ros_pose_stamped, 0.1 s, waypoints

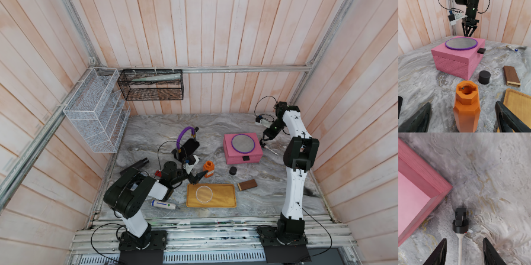R 499 -353 82, 12 17 -98, 71 -70 -3, 43. L 299 39 121, 48 -86 -17, -87 -49 0, 76. Camera -115 59 895, 63 -1 -78, -3 -100 -1
right_pose: {position: {x: 0.4990, y: -0.3526, z: 0.0815}, orientation: {x: -0.918, y: -0.383, z: -0.089, w: 0.056}}
right_gripper: {position: 0.0430}
left_pose: {position: {x: 0.2988, y: 0.0395, z: 0.1205}, orientation: {x: 0.659, y: -0.388, z: 0.556, w: 0.327}}
left_gripper: {position: 0.0765}

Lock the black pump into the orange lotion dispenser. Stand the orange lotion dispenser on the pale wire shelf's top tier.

right_pose: {position: {x: 0.5001, y: -0.3456, z: 0.0618}, orientation: {x: -0.923, y: -0.361, z: -0.096, w: 0.096}}
right_gripper: {position: 0.0422}
left_pose: {position: {x: 0.2988, y: 0.0397, z: 0.1200}, orientation: {x: 0.658, y: -0.386, z: 0.557, w: 0.327}}
left_gripper: {position: 0.0751}
